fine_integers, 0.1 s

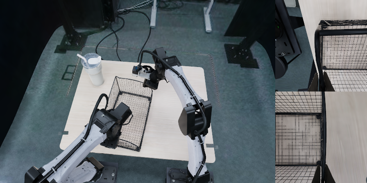R 435 24 141, 7 47 -88, 99 -15 -1, 5. L 136 148 142, 0 3 -100, 99 -16 0, 8. Camera -34 32 910, 48 3 -87, 8 -100 1
43503,2445,14115,-20997,-17983,-5268,508,13552,14763,14193,-23734,-20236,-347,751

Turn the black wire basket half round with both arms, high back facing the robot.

43502,2617,14006,-20941,-17831,-5242,0,13634,14972,14100,-23526,-20199,-412,0
